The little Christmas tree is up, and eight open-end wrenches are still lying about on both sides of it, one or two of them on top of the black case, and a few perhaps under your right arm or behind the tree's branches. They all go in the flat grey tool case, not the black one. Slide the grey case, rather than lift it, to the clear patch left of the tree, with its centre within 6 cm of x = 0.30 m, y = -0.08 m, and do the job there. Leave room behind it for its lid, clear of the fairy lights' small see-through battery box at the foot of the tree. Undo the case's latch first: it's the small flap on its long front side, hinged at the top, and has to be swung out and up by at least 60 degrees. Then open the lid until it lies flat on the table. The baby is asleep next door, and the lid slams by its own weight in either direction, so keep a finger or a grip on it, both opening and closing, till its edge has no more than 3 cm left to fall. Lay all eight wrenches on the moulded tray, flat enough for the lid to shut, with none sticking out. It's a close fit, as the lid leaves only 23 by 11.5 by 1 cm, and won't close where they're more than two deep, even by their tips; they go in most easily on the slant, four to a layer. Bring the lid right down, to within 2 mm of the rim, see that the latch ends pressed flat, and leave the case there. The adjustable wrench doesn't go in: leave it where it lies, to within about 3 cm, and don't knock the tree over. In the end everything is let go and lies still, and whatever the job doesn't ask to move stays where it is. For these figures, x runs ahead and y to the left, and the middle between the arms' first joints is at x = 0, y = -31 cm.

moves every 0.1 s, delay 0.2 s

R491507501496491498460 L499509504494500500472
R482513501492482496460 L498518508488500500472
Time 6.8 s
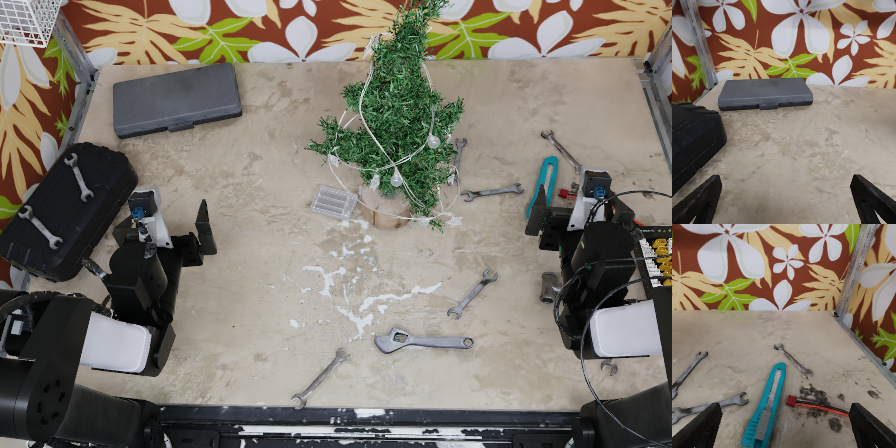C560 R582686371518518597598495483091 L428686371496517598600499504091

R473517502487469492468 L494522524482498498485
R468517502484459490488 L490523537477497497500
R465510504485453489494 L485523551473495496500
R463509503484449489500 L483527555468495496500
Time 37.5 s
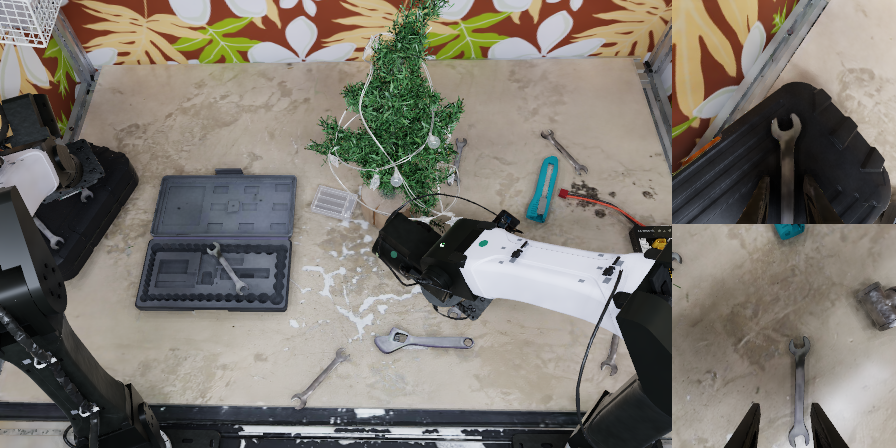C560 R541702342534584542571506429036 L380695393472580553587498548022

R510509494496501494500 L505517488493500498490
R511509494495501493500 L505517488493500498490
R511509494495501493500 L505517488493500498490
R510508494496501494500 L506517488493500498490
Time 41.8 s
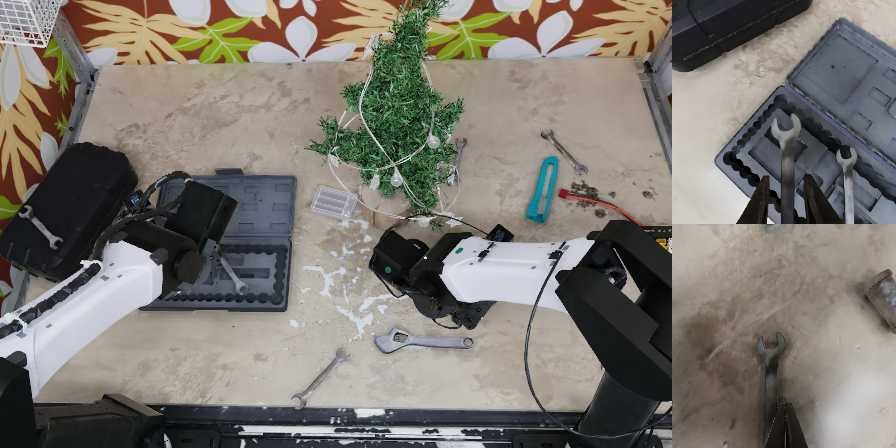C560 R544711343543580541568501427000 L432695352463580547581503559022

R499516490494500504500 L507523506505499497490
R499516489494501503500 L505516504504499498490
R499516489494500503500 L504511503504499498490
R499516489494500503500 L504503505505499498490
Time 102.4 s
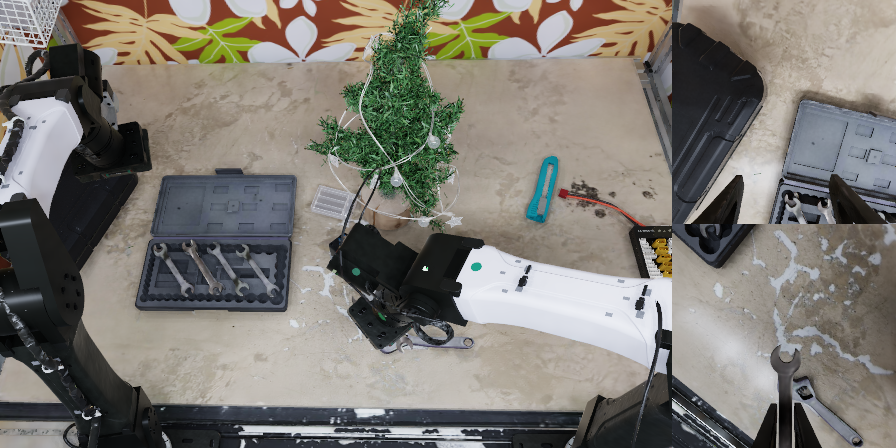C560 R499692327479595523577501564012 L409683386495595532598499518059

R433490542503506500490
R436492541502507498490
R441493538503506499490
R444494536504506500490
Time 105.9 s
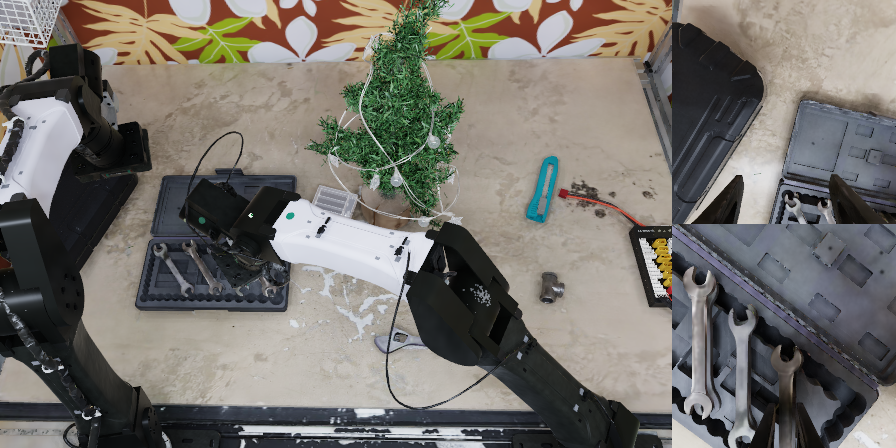C560 R456704353477592531582501557030 L409683386495595532598499518059

R502504498499500498500 L501501498
R504505498 L501501497499500500500
R506498496498500496500 L507504495495502500511
R509490495498500495500 L513506493491504499511
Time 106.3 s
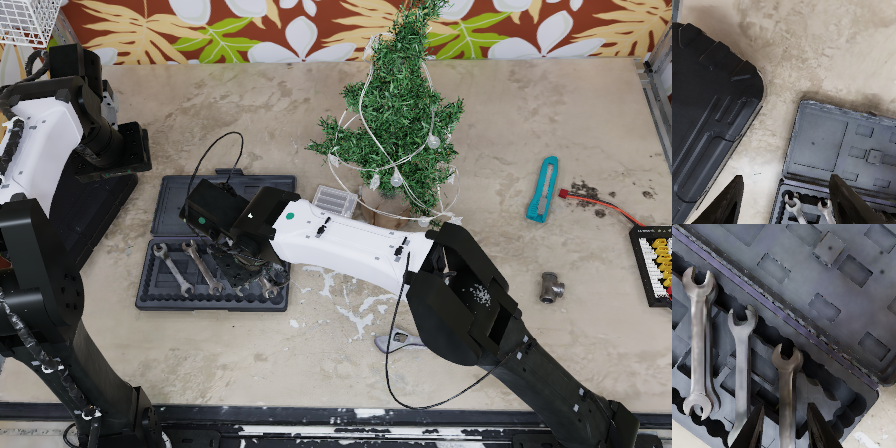C560 R456705353478593531582501557030 L409683386495595532598499518059

R501472499500499499500 L529509494484509499506
R494459503502498503500 L544511496479514498500
R494453501508493511530 L559513504477516498500
R499455497513488517530 L565515508476517498500
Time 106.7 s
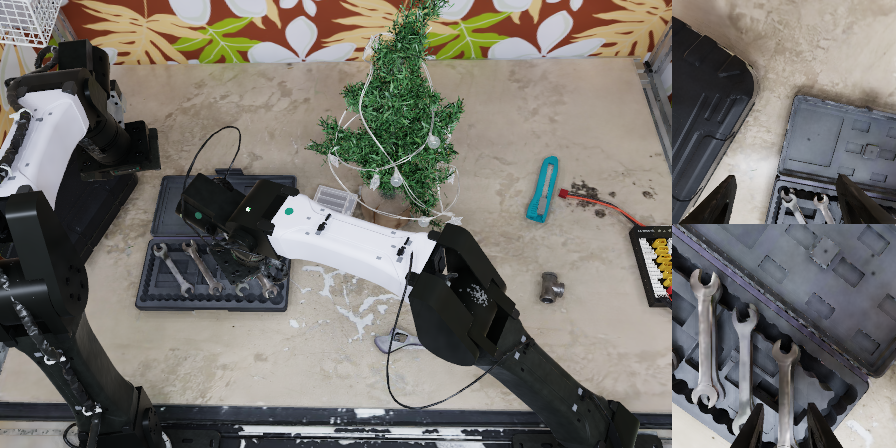C560 R455697353477592531582501557030 L415684387498597524599499512070

R524463481517481520515 L561516519483511499500
R531450475523475529500 L555516525489506500500
R538450471525473533500 L539522521495501500500
R537456473526473535500 L527526518498499500500
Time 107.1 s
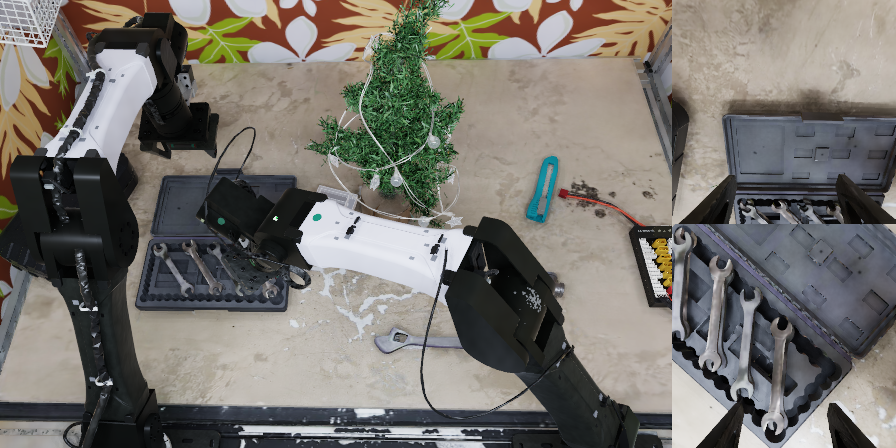C560 R470695343464587534571502570060 L439690400501599512600499495070

R531471478522477529500 L513532505
R530484481517481523500 L506534504
R517485489513486517500 L501531500
R512486491509490513500 L500529497498499500500
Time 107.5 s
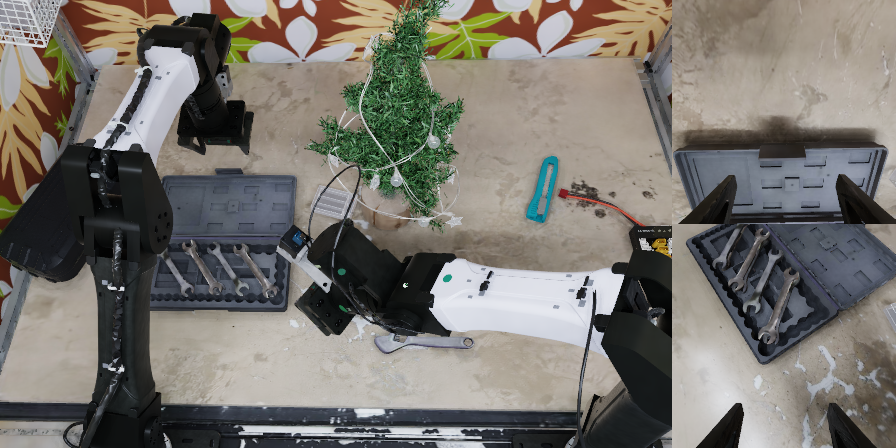C560 R485694334443573538557502582060 L444697403501599510600499494070

R502483497507494510500 L500522496
R500485499504496508500 L500516496498499500500
R499487501503497506500 L500511496
R500489500502498505500 L500504497
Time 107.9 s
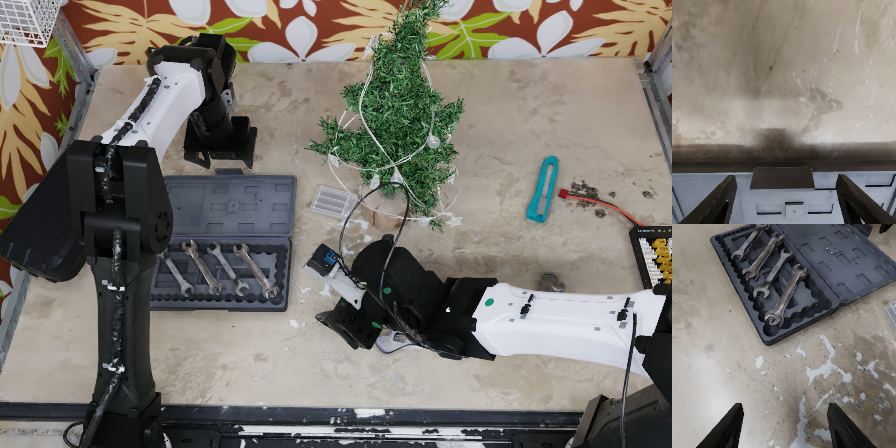C560 R488693331436567537551501586060 L444706401501600508600499495070

R500490500502498505500 L500504497
R500490499502498505500 L500504496
R500490500502498505500 L500504495
R501490499502498504500 L500504495
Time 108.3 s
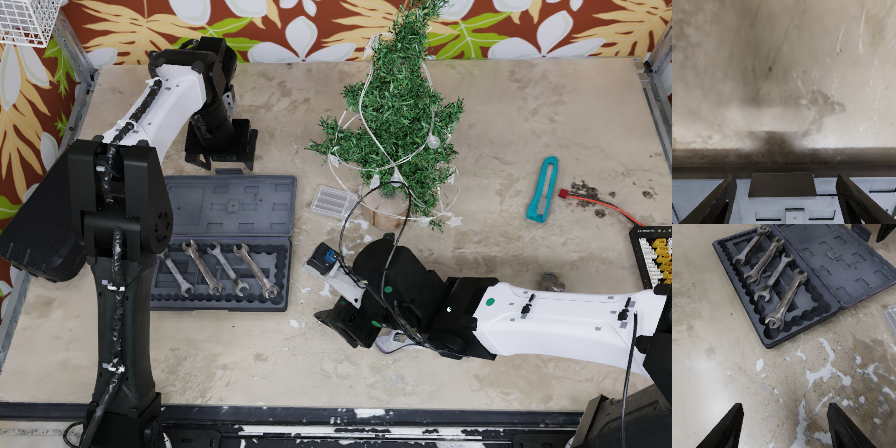C560 R488693332436567537551501586060 L444706402501600509600499495070

R500490500502499504500 L500504496
R499493500502499503500 L500504496
R499497500 L500504496
L500504496
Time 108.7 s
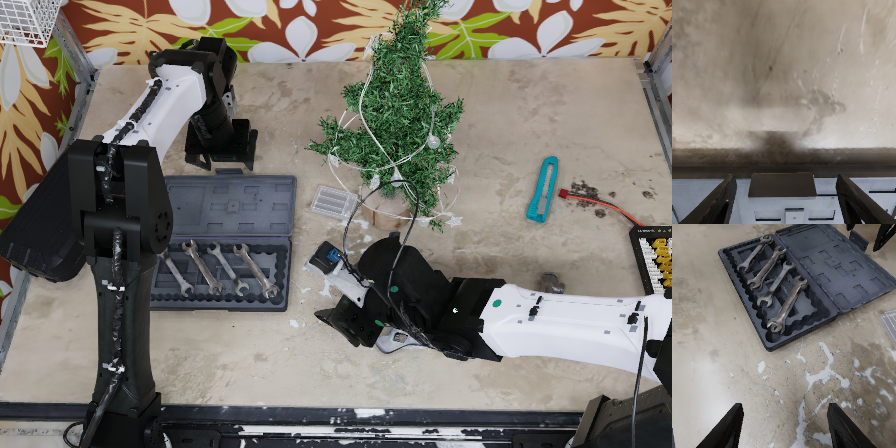C560 R488691331433563538550502587060 L444706402501600509600499495070

L500503496
L500502498
L500501498
hold
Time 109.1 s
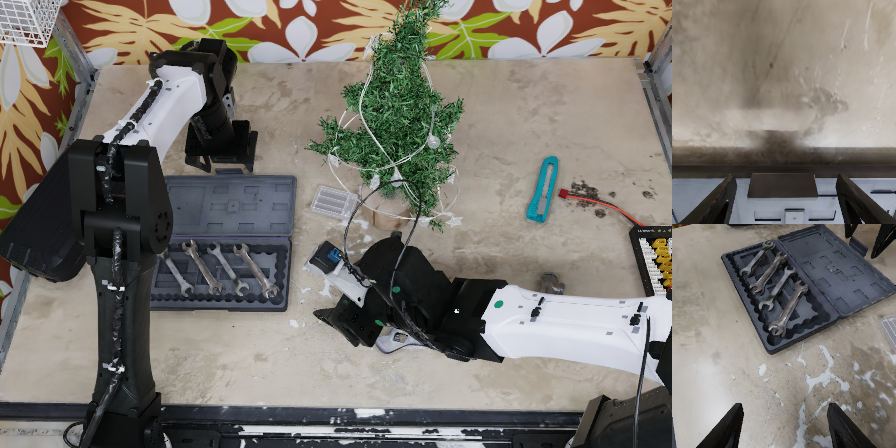C560 R488690331432563538550502587060 L443707401501600508600499496070

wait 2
L500500500500501500475
L500500500500500500475
L500500498500501500487
L500500497499501500500
L499493494497500500500
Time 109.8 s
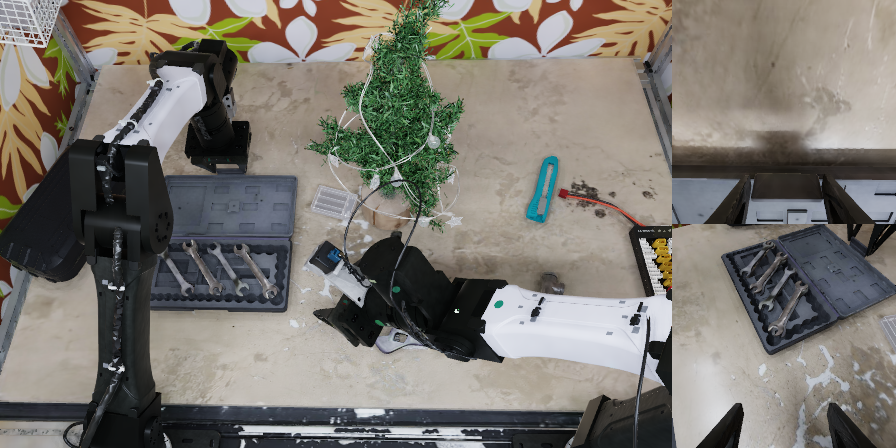C560 R488690331432563538550502587060 L443707401500600508600500496049

L499485492496500501500
L499467491496500500507
L499451491498500500500
L500441487503500500500
L500438484508500500500
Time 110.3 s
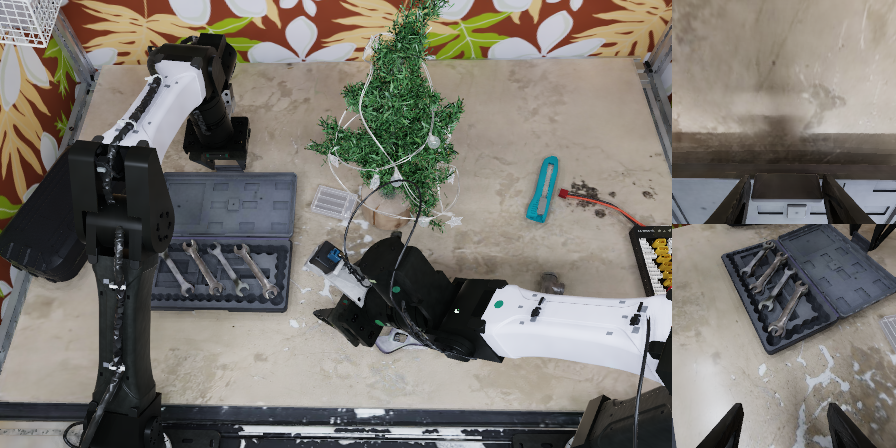C560 R488690331432563538550502587060 L443700400500600506600500496049

L500436474514500499500
L500430465518500499500
L501435455519500499500
L502445453519499499500
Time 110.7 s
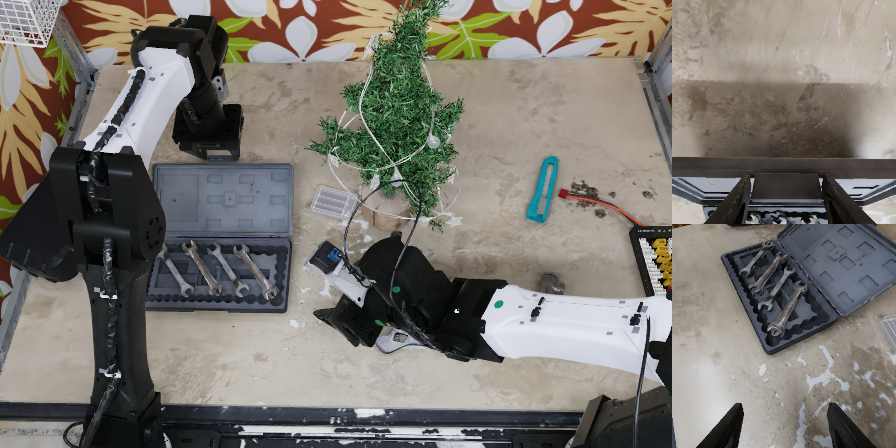C560 R488690331432563538550502587060 L442685391501599514600500496049

L503461452518499499500
L504471451518499499500
L505482450518498499500
L505490449517498499500
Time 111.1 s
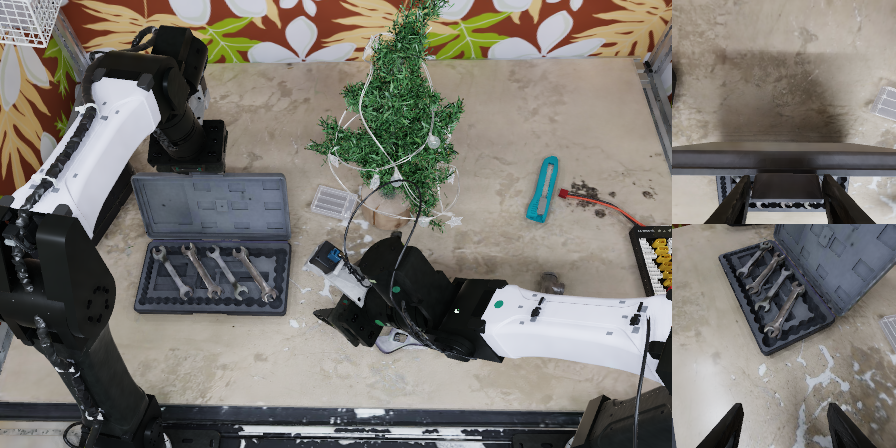C560 R488690331432563538550502587060 L442674372501596528600500496049

L505500452518498498500
L505507456518498498500
L504515462519498498500
L504519467520498497500
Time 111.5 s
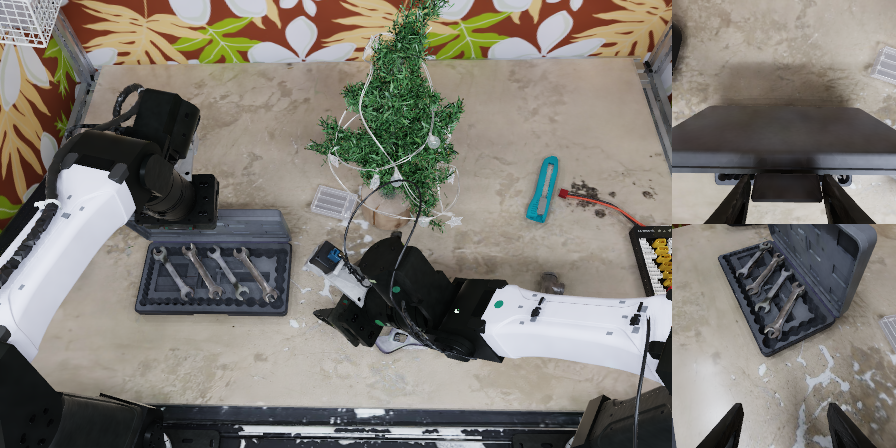C560 R488690331432563538550502587060 L441677353501593537600500496049

L504523476522498497500
L504525483524499497500
L504524491522499496500
L503528493517500497500
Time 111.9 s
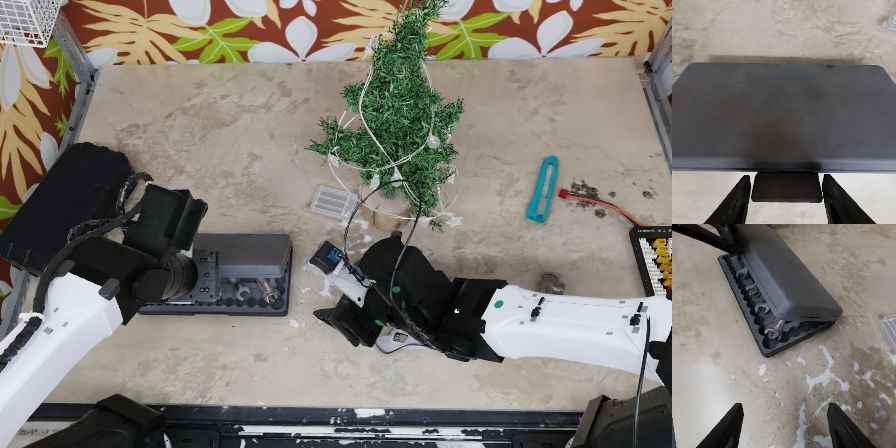C560 R488690331432563538550502587060 L441690337502585552600501496049

L502526497512500497500
L503523499511500497500
L502517503509500497500
L502514504508500497500
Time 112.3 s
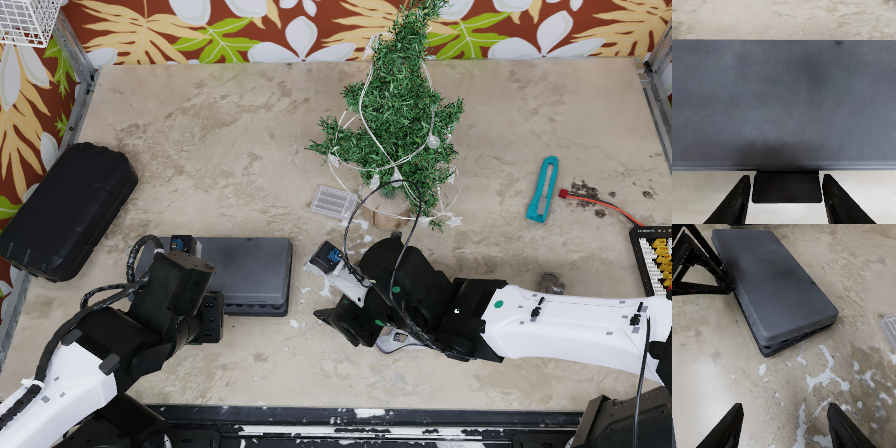C560 R488691331432563538550502587060 L440701333503582558600501494049

L502512505505500497500
L501510505505500497500
L501505504504500498500
L502502503503500498500
